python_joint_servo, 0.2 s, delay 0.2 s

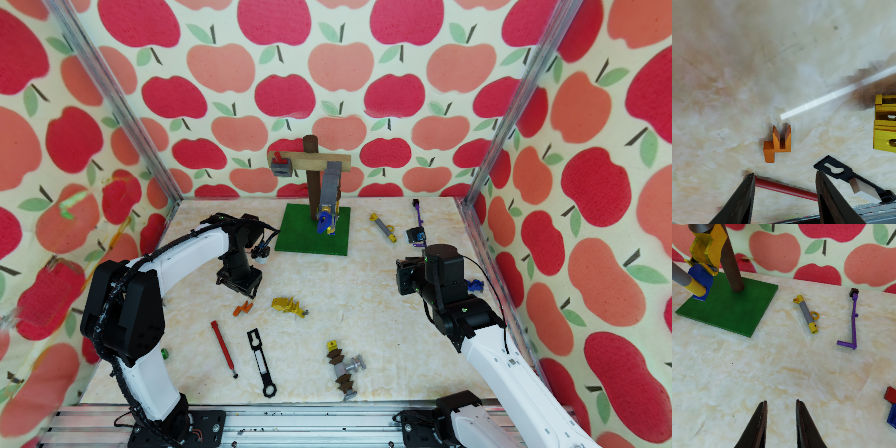R joints 14 57 43 -20 0 0, 316 -224 204, 81 20 -56, 24 -97 0, 22. L joints -20 110 83 -71 -1 7, 304 200 77, -11 5 -99, -45 -89 0, 46. Camera -59 -56 798, 65 0 -76, 0 -100 0
right.servo_j([0.247, 0.997, 0.748, -0.349, -0.007, 0.001])
right.gripper.move(0.022)
left.servo_j([-0.342, 1.913, 1.453, -1.243, -0.012, 0.127])
left.gripper.move(0.046)

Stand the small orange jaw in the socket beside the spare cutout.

left.servo_j([-0.333, 1.927, 1.403, -1.182, -0.018, 0.106])
